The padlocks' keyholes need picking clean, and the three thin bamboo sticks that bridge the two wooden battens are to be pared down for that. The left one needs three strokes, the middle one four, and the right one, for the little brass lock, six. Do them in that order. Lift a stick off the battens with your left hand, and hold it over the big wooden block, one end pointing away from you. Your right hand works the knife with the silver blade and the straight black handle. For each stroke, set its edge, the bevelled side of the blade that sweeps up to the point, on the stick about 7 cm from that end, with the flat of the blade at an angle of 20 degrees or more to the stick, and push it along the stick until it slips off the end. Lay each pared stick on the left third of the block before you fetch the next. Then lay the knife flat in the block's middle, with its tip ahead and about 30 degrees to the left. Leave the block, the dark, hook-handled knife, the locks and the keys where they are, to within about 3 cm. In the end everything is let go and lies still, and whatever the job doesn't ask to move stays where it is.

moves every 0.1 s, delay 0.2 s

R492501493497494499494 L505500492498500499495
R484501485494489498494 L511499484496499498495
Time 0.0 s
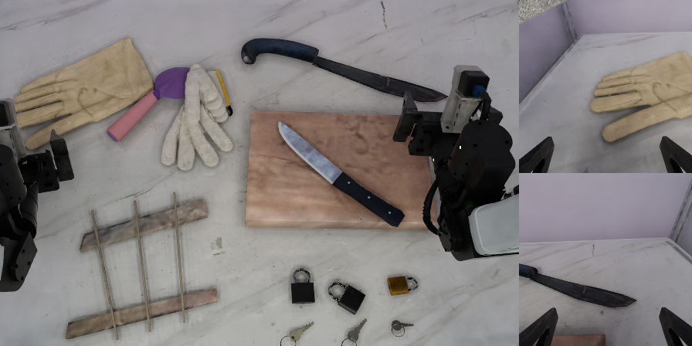C564 R570656362505520598600500495095 L408665346470537588595513527096

R477500479492484497491 L518497473493498496487
R474495478493482496493 L522494466492497494490
R476496483494483496500 L516498468491496495495
R475502481492483496493 L514506463487494495490
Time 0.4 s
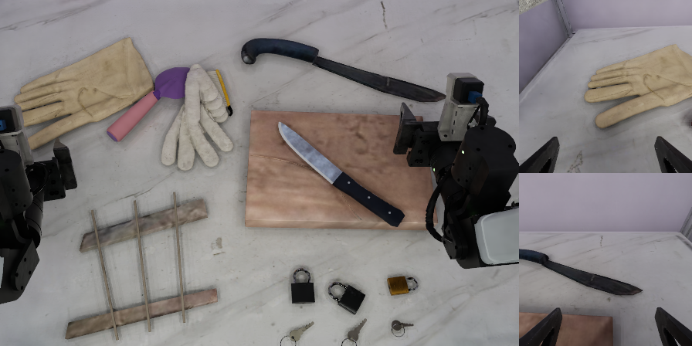C564 R566656357494526596600498506084 L415662341474541587596511524082

R474505479491482496494 L514513459484494495490
R476504479492483496500 L513511461485494496495
R475504479492483496493 L512509460486493496489
R474505477491482496493 L512508459485492496489
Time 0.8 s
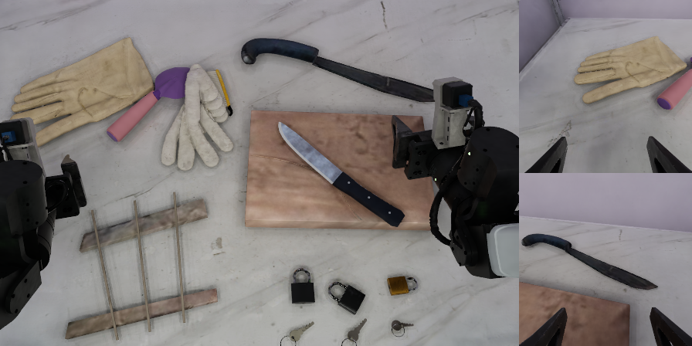C564 R559656352481533593598496521078 L423661331477550583597507523072

R476505478491483496500 L511503464488493497495
R476505477491483496493 L511500465489492497490
R475506476491482496493 L511502462488491497490
R476504479492483497500 L509502465489491497494
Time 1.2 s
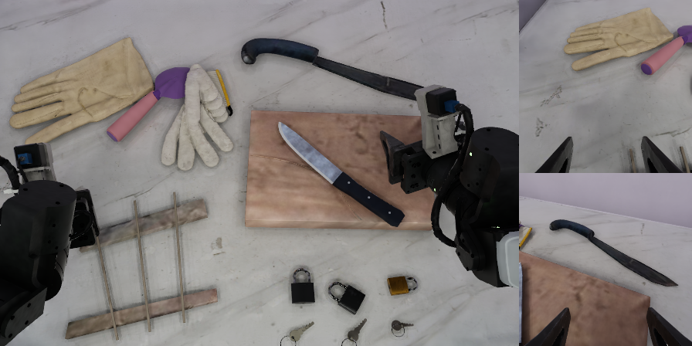C564 R553657347469541586593495536069 L430664320479561576597505523057

R476502479492482497494 L508502464489491497489
R475500479492482497494 L508503462490490497490
R476497482494483497500 L507502466491491498495
R477495483494483497493 L505503468492491499490
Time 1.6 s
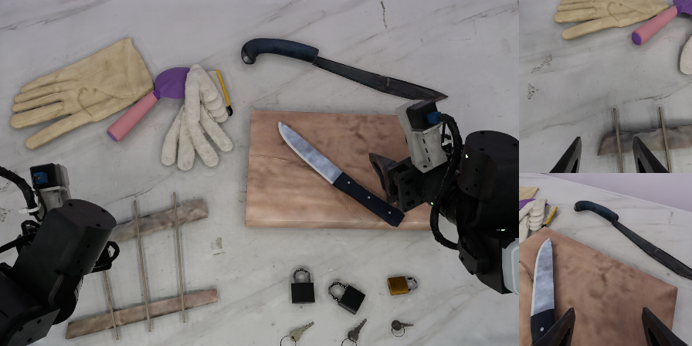C564 R547660340458550576586497550060 L438666309482571568597502523042

R479497484494485497493 L502504472492490500490
R481496485495486498500 L502503474493492500495
R483496487496487499500 L501501479495492500500
R487494491498490499500 L498498485497493500500
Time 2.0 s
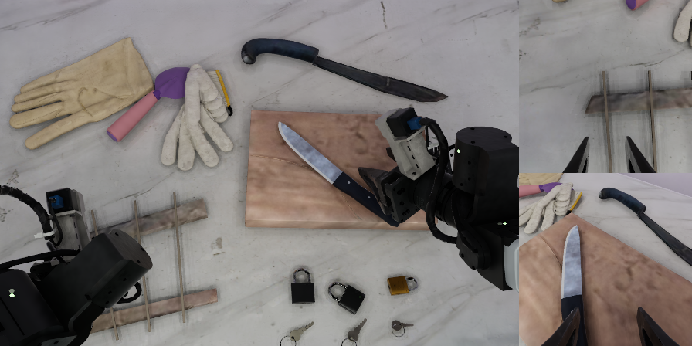C564 R541661335450557565578498562053 L443668300483578560597501526032

R487493492498491500494 L498498488497494501494
R486492492499491500494 L497498490498495501494
R487491492499491500500 L499498490497497502500
R487490493499491500500 L499498490497498502500
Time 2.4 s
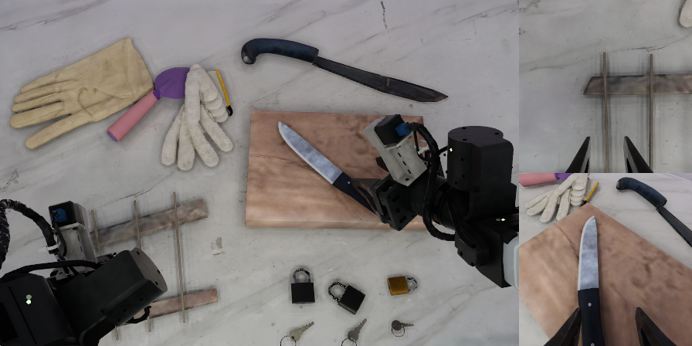C564 R539662332446560559574500568048 L444669296482580557595500530027

R488490494499491500500 L499498490497498502500
R488491494499492500500 L500498490497498501500
R489492494499492500500 L499499491497498502500
R491492495500494501500 L497498494498498502500
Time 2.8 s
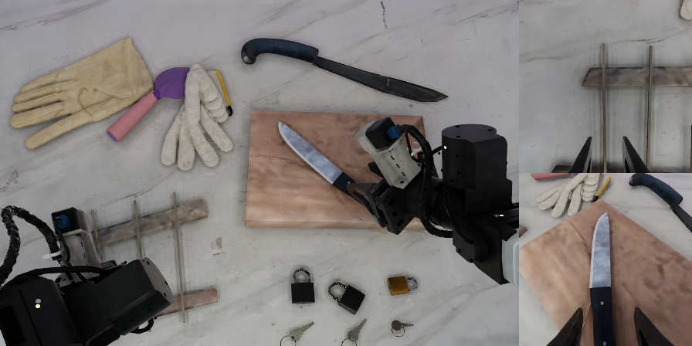C564 R536662330443563554569501572048 L446669294483581555595499531027

R493491498501495501500 L496497496498498502500
R494490499501496502500 L495496497499499503500
R494490500501497502500 L496496497499499503500
R494490500501497502500 L495496498499499503500
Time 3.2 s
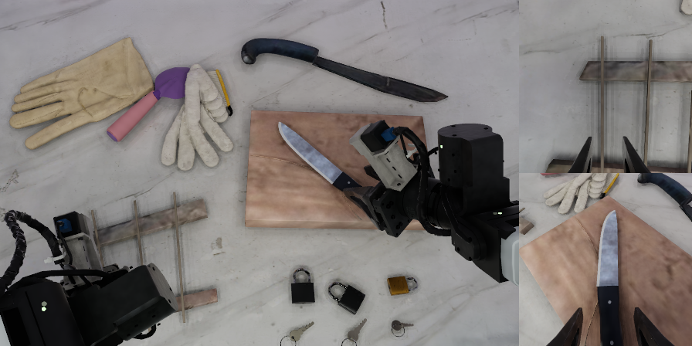C564 R535663329442564551567501574048 L446670293483582554595498532027

R495490501502497502500 L496497498
R495491501502498501500 L496498499
R497493500 L496499499
R498496500 L498499500
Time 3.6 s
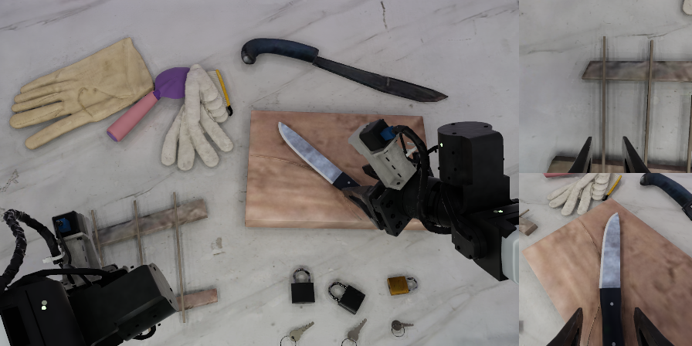C564 R534661329441563551566501575048 L446669292481582553594500533027

hold
hold
hold
hold
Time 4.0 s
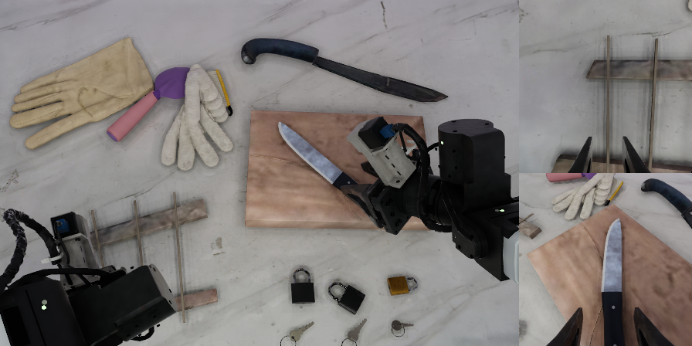C564 R534660329440562551565501576048 L445669292480583553594501533027

R503509501500499500500 L500508502
R505516502 L500515503
R505517502500498500500 L499516502
R505519501 L497519502
R505518500 L498518502
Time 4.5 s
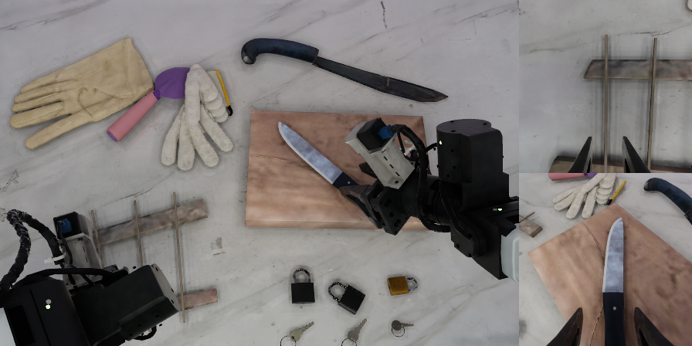C564 R534662329439562549564501577048 L446671292480583553594501533027

R504518499 L498519501
R504517499 L497516501
R504515499 L497514501
R504515499 L497513501
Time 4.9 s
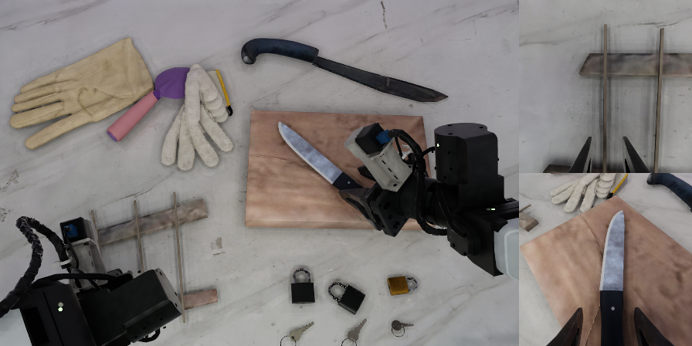C564 R534665329439562549563501578048 L446675293481583553594501533027

R505516498 L496514501
R505517498 L495515500
R505514498 L495512500
R504511498 L495509500
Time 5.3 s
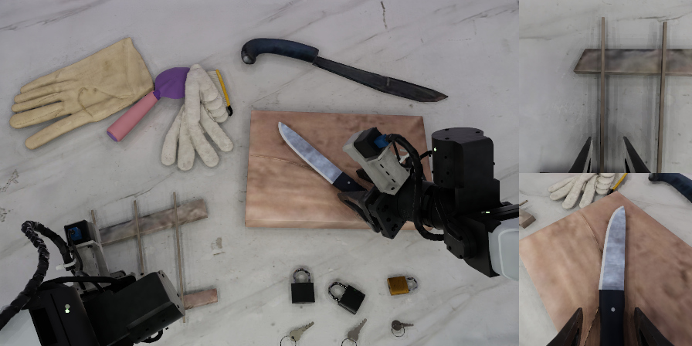C564 R534668330439562549563501578048 L446678293481582553594500533027

R504508498 L495506500
R504508497 L494506500
R504509497 L493506499
R505510496 L492506499
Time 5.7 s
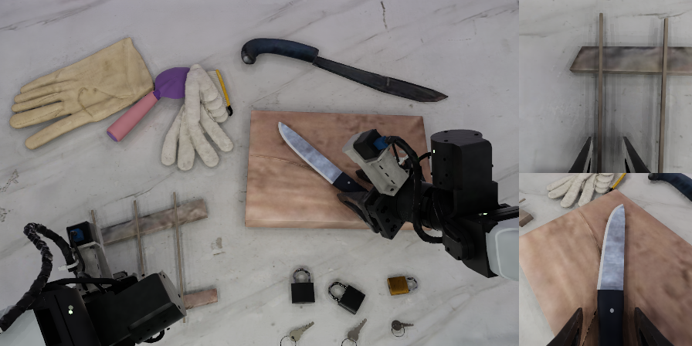C564 R534668330438561549563500578048 L447679293482582554595499533027

R504508497 L494505499
R502504498 L497503500
R501502499
R501502499
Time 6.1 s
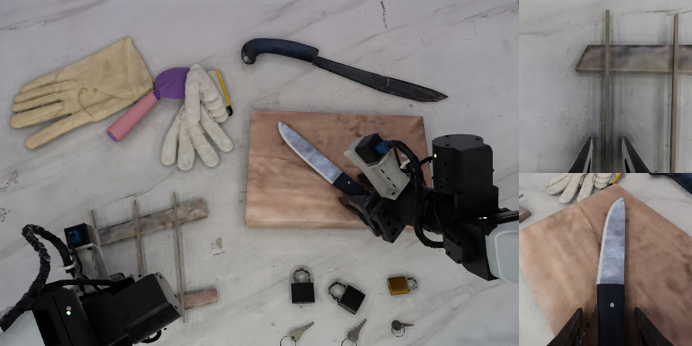C564 R535670329439562549563501578048 L445680293481582554595501532027

R501502499 L499501499
R501502499 L499501498
R501502499 L499501498
R501502499 L499501498
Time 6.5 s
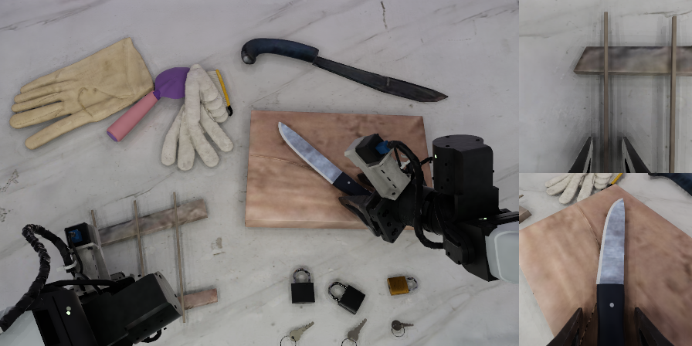C564 R535670329438561549563501578048 L445680293481582554595501533027

R501502499 L499501498
R501502499 L499501498
R501502499 L499501498
R501502499
R501502499
R501502499
R501502499
hold
R501502499
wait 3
R500502499499500500460 L499500500500500500474
R500501499499500500460 L499500500500500500474
R500502499499499500472 L501500499500500499492
R500502498499499500475 L503500499
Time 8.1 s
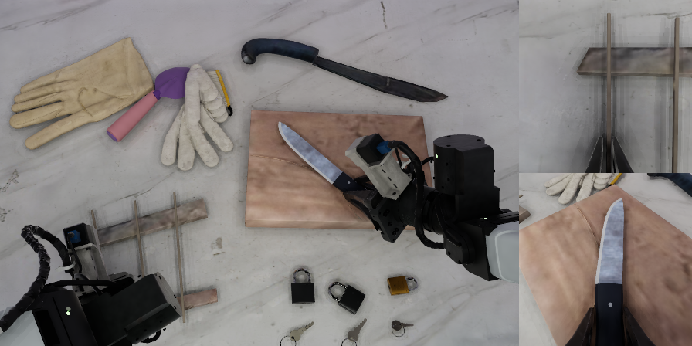C564 R535670330439561550563500578026 L444680293480581554594502533002

R499490499499499500475 L503493500
R500479499499499500475 L502485500
R500475501504497498490 L503472500
R499470505512495496490 L506460503
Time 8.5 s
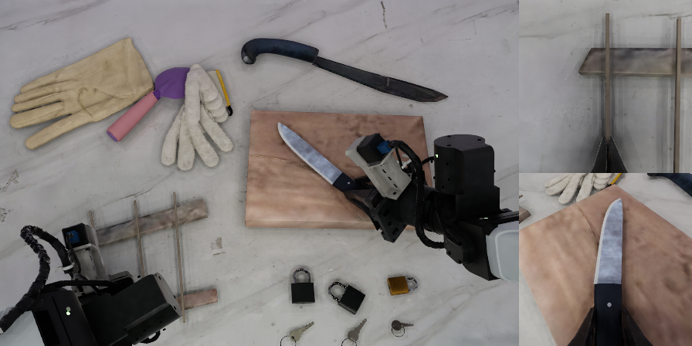C564 R535670329439563548563502577026 L444680293479582553594502533002

R498466513522492495490 L517454510501502498499
R497463519528490494490 L522455513500505499499
R497462520531489493490 L528463516499507500499
R497462521533489493490 L532470519498509501499
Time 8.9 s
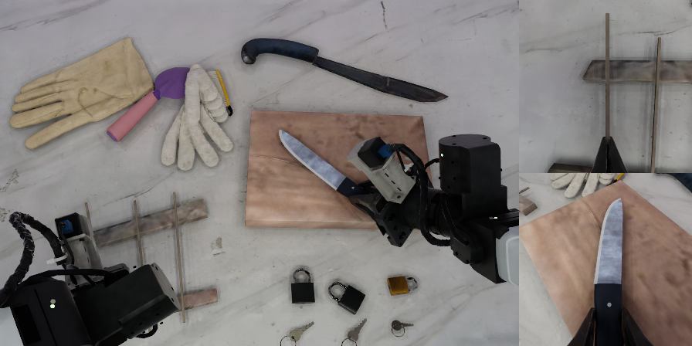C564 R536667327440563548559494581026 L447669294481582554594500533002

R497460522535489493490 L536473521498510500499
R497458523536489493490 L538473523498510499499
R497455523537489493490 L540471525499510498499
R497453523538488493490 L541472525499511498499
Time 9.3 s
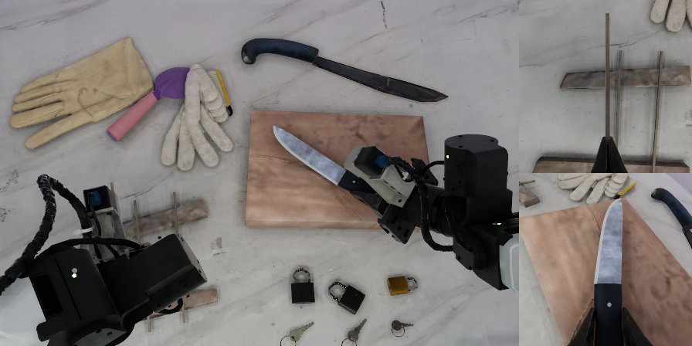C564 R536664329439558554548474583026 L457662299484584552597503526002

R496452522538488494490 L541473525499511498499
R495452521538487494490 L541474525499511498499
R494452519538486494490 L542475526499511498499
R493452518538486494490 L542476527499511498499
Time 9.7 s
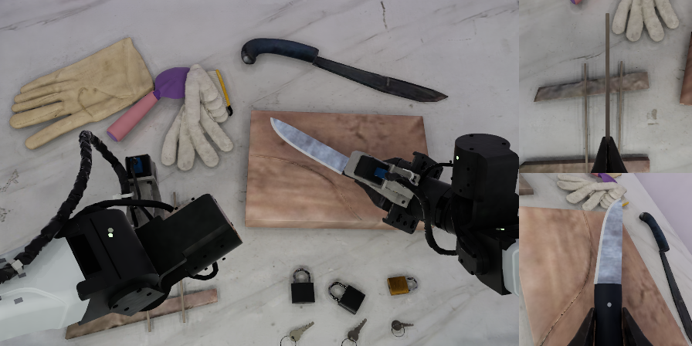C564 R537660332439550561537451579026 L468657306488586550598504517002

R493453517537485494490 L543477527499511498499
R493454515537485494490 L543478527500511498499
R493454514537485493490 L543479526500511498499
R493453514537485493490 L542480526500511498499
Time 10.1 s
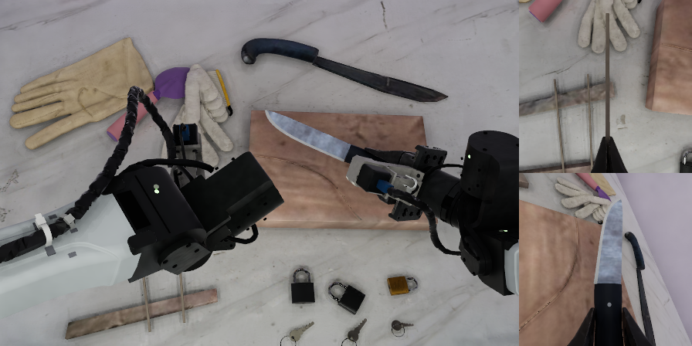C564 R537655335435540564525431568026 L481653313493587548600504508002

R493453513537486493490 L542481527500510498499
R493453513537486493490 L542482528500510497499
R493451513538486493490 L543482528499510497499
R494450513538486493490 L540482526499510497499
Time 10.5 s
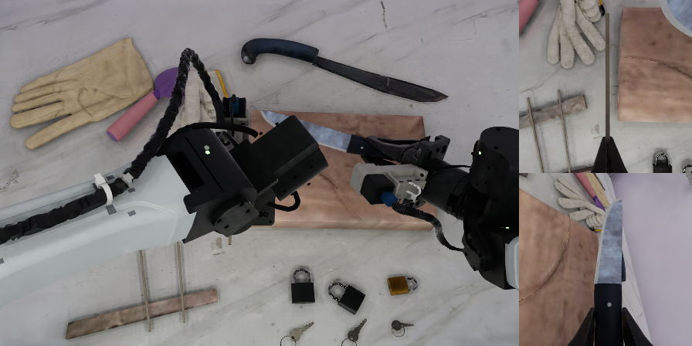C564 R537651337430531565512416553026 L493651320497589546600504499002

R494452512533488495490 L530483519500508498499
R494451512532489495490 L525484516501508498499
R493452511531489496490 L522485515501507498499
R494455511530490496490 L524485517501507498499
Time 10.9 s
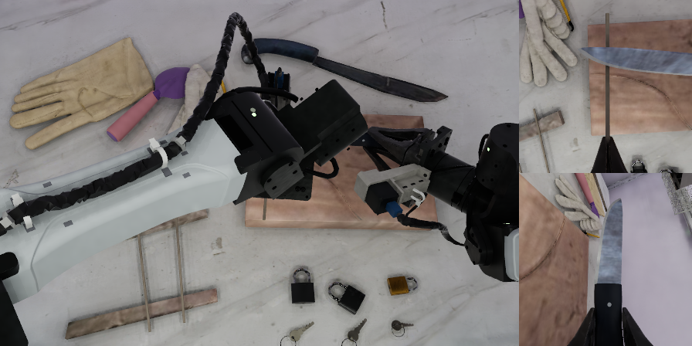C564 R537648339426524563502407537026 L503650326500590544600504492002

R495459509526492497490 L519485515502505497499
R496459509527492496490 L516486513502504497499
R496459510527491496490 L513486511502504497499
R497460512527491496490 L515485513502504497499
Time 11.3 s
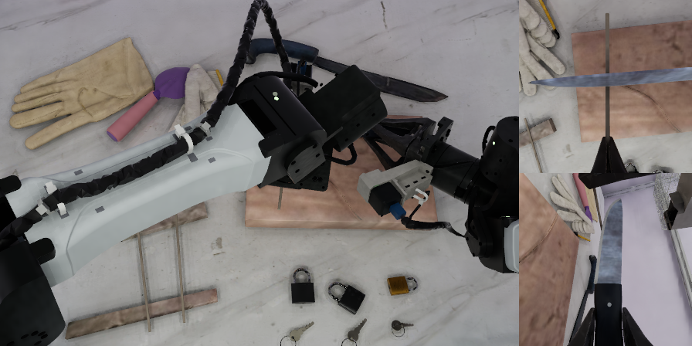C564 R537645340423518561496403524026 L508650328502591542599504487002

R497462510525492497490 L513485512502503497499
R496462509525492496490 L510486510503503497499
R496463509526492496490 L507487508503502497499
R497463511527492495490 L506487508503502497499
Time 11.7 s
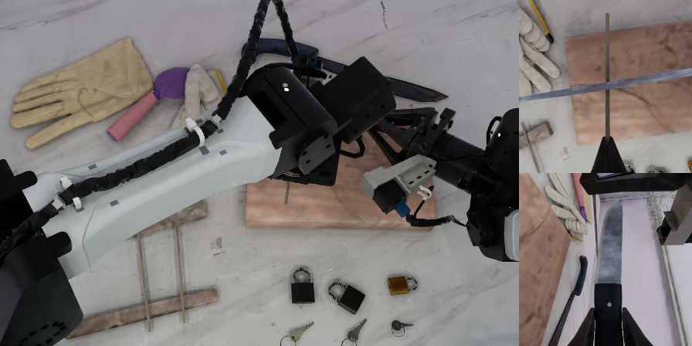C564 R537643342420514558492401513026 L511649330503591541599504485002

R498466510525493496490 L506487508503501497499
R497467507522494497490 L507487508503501496499
R497469504519495498490 L506488507503501497499
R497470503516496499490 L504492505502501498499
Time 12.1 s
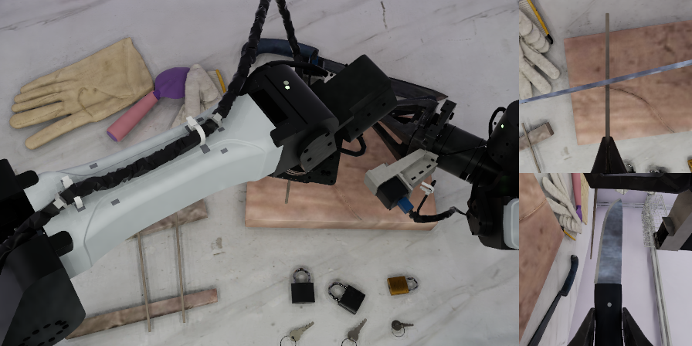C564 R537641344417510555488401501026 L511648330504591542599503485002

R498471504514497499490 L503495503
R498472505514498499490 L502498502
R498473504513498500490 L502499502
R498476503511499500490 L502499502
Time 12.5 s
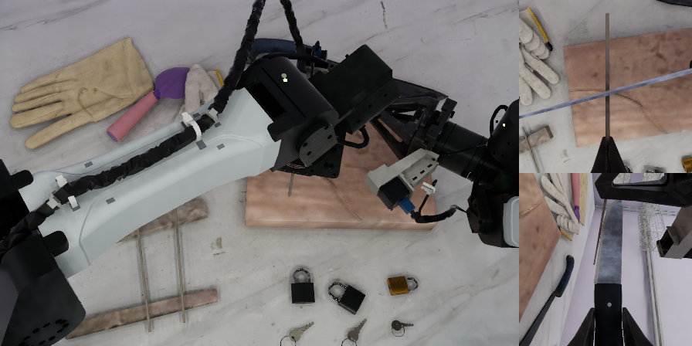C564 R537639344416508554488401497026 L512646331505590543599502484002

R498483501508499500490
R499489500505500500490
R499492500
R499494500
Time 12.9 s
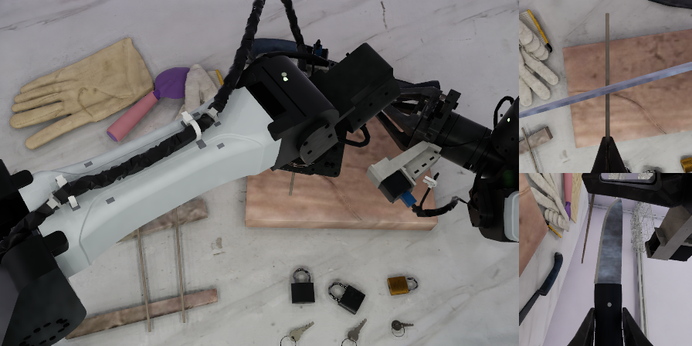C564 R536635345416504553488401488026 L512646331505590543599502484002

R499497500
hold
hold
hold
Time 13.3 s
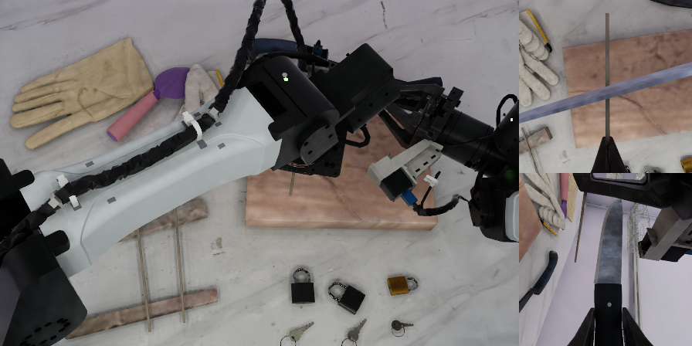C564 R536633345416503553488402486026 L512646332505590543599502484002

R501512499
R501523497
R500530496
R499537493496500500490
R500527495497500500490
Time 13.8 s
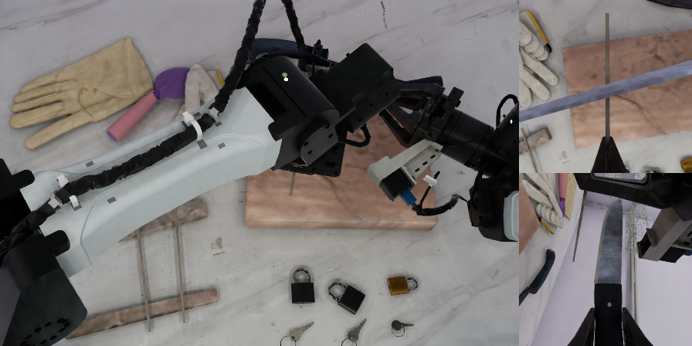C564 R536636345416502554488402484026 L512646332505590543599502484002

R501517498
R502514508
R503515516
R504517524497500500490
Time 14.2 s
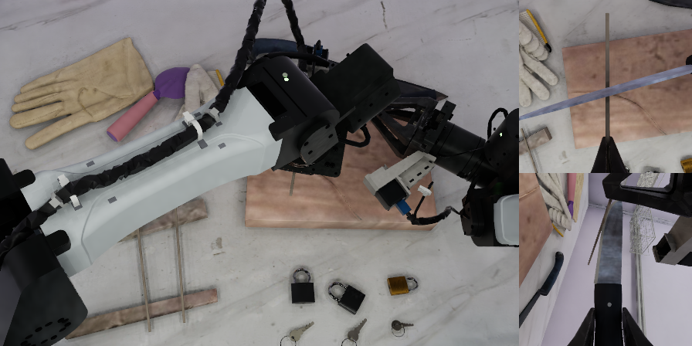C564 R536640345415502553488402484026 L512646332505590543599502484002

R505517526496500500490
R506518526496500500490
R507518526495500500490
R508520526495500500490
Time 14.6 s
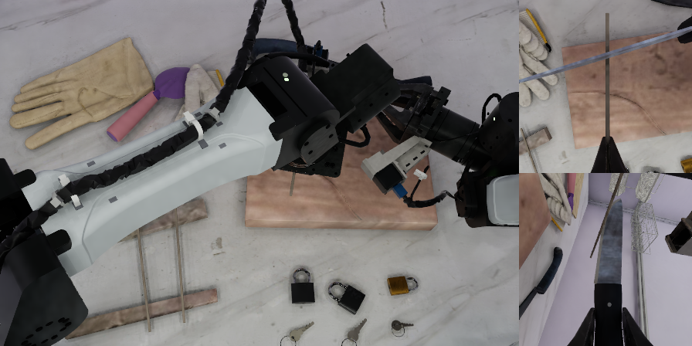C564 R537641353415501553488402482026 L512646332505590543599502484002

R508521526494500500490
R508523526493500500490
R508523526492501500490
R507508522492501500490
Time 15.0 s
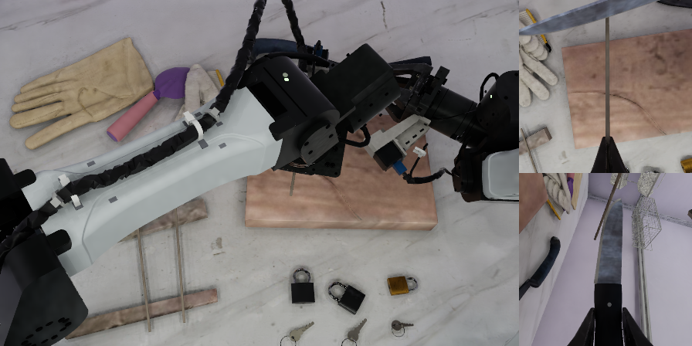C564 R538642362415500553488403480026 L512646332505590543599502484002

R506494517492501500490
R503488497493500500490
R500486477494500500490
R498486465495500500490
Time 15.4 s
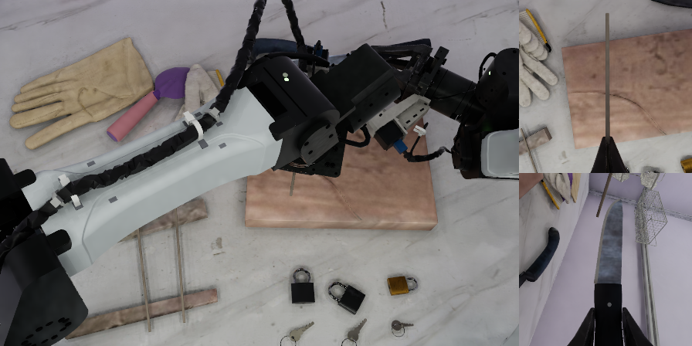C564 R539640369415501553488402483026 L512646332505590543599502484002

R497497461494501500490
R496507465494501500490
R496513469493501500490
R497513475494501500490
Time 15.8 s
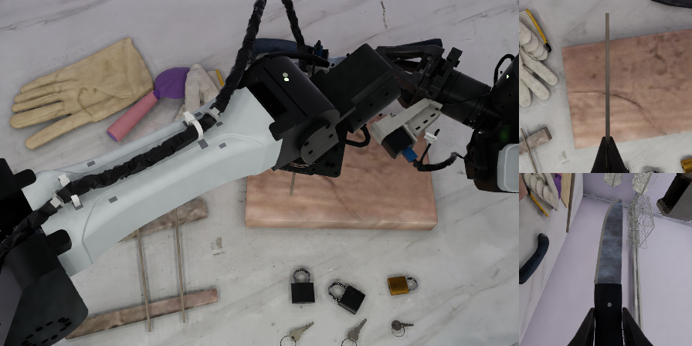C564 R538632357415501553488402482026 L512646332505590543599502484002

R498509480496501500490
R498508486497501500490
R498509488497501500490
R498509489497501500490
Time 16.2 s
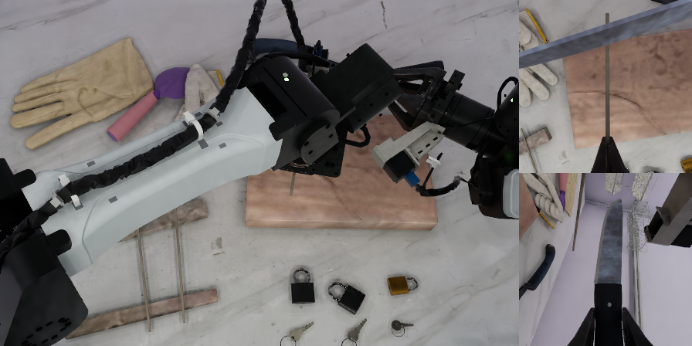C564 R538633351415502553488402484026 L512646332505590543599502484002

R498509488
R498508488
R498508488
R498508488
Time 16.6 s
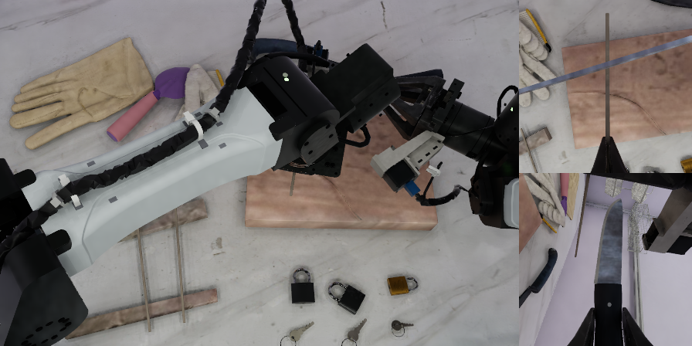C564 R537634348415502552488402485026 L512646332505590543599502484002

R499507492
R499507495
R500507497
R500508497
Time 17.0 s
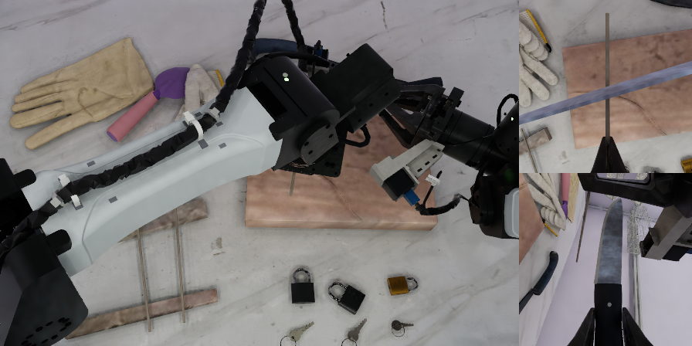C564 R537634346415502552488402485026 L512646332505590543599502484002

R500508497
R500508497
R500506498
R500503499
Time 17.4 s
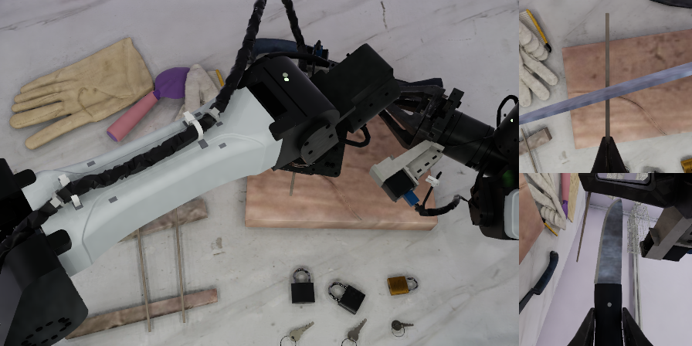C564 R537635345415503553488402486026 L512646332505590543599502484002

hold
hold
hold
hold
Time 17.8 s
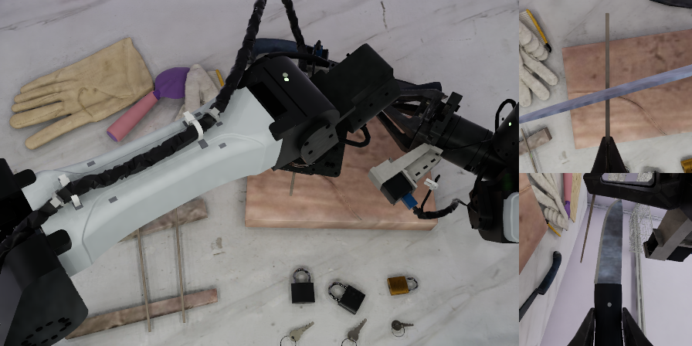C564 R537636345416503553488402487026 L512646332505590543599502484002

R500507499
R500514498
R500521497
R499527498
R500521500
R500513503
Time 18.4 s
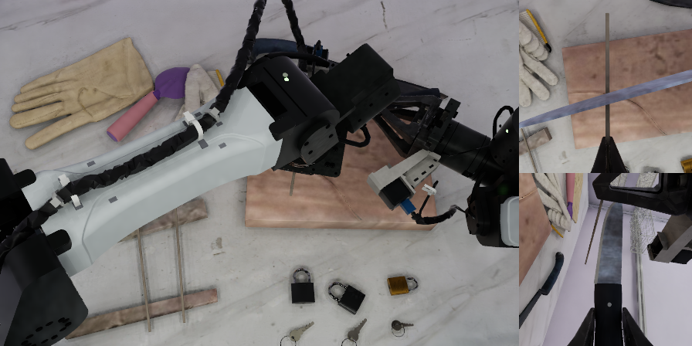C564 R537640344415503553488402487026 L512646332505590543599502484002

R502515511
R504517520497501500490
R505519528496501500490
R506520531495501500490
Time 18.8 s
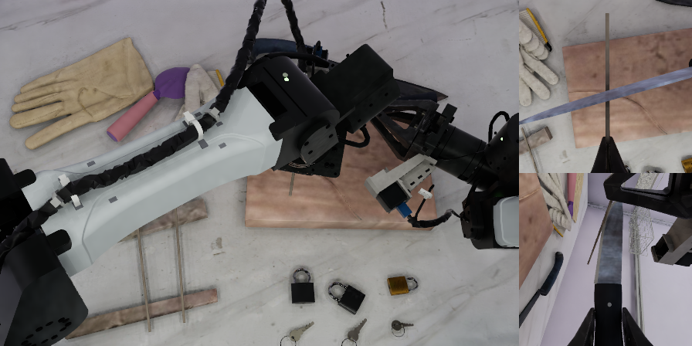C564 R537640346415501553488402482026 L512646331505590543599502484002

R506520530495500500490
R506520530495500500490
R508520530494500500490
R509521530494500500490
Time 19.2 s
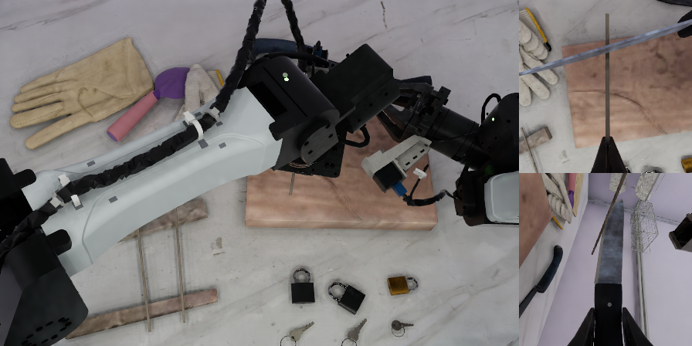C564 R537642355415500553488402481026 L512646332505590543599502484002

R510521530494500500490
R509521530494500500490
R508504525493500500490
R508486520494499500490
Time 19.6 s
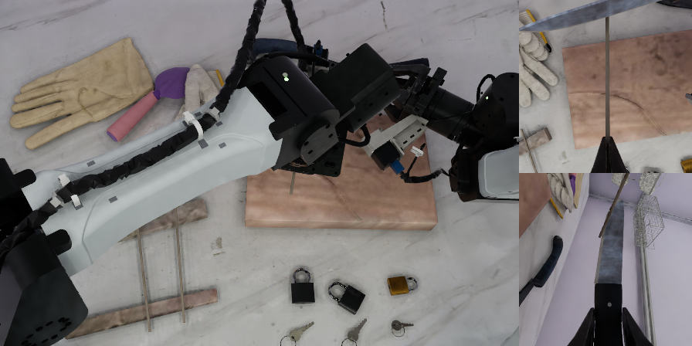C564 R538644364416500554488402481026 L512646332505590544599502484002

R505478500495499500490 L499501498
R502473481 L499501498
R499477469 L499501498
R497489462 L499501498
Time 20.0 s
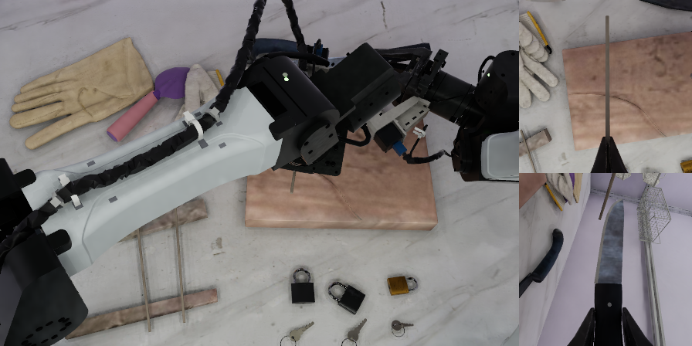C564 R539639366416502554488402485026 L512646332505590544599502484002

R495499460497499500490 L499501498
R494504459497499500490 L499501498
R495504465 L499501498
R495501471 L499501498
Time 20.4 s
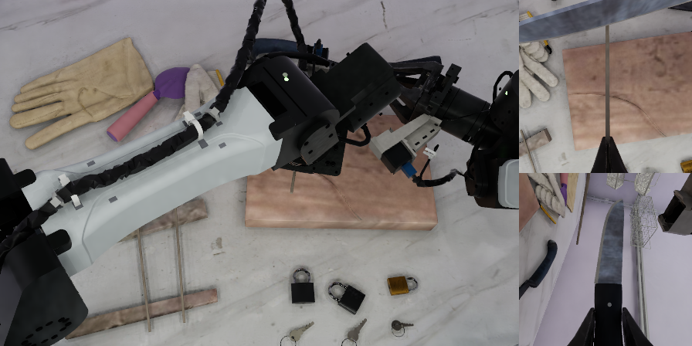C564 R538636352416503554488401487026 L512646332505590544599502484002

R497499484 L499501498
R500498494 L498501498
R501497501 L498501498
R501498502 L498501498
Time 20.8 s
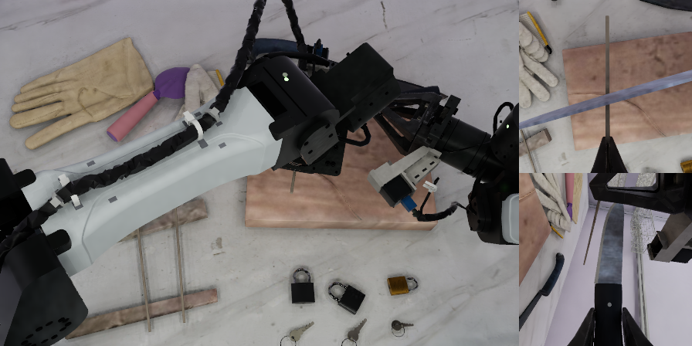C564 R537637344415504553488401488026 L512646332506590544599502484002

R501503501 L499503498
R500509499 L499504499
R500519498 L499504499
R500529497 L499504499
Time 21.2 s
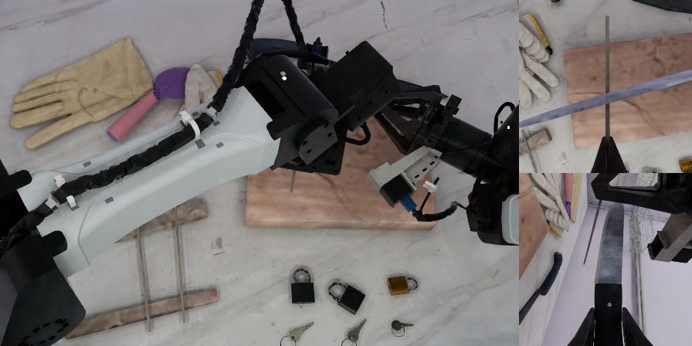C564 R537636344416502553488402486026 L512645332506589544599501484002

R500524500 L500503499
R500515502
R502513512 L502498503
R504515520497500500490 L502498503
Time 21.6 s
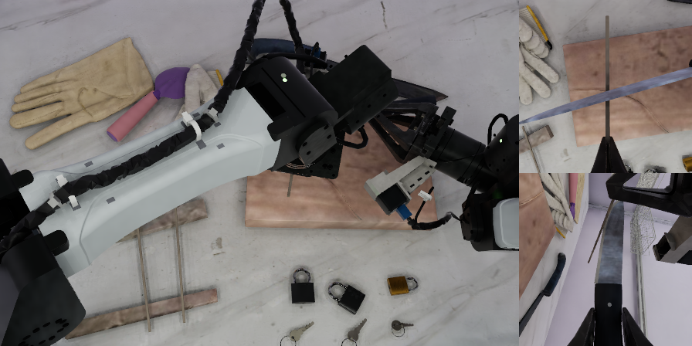C564 R537641344415501553488402484026 L511647331505591542599502484002

R505517528496500500490 L503498503
R505518530496500500490 L503498503
R505519529496500500490 L502498504
R506520529495500500490 L502498504
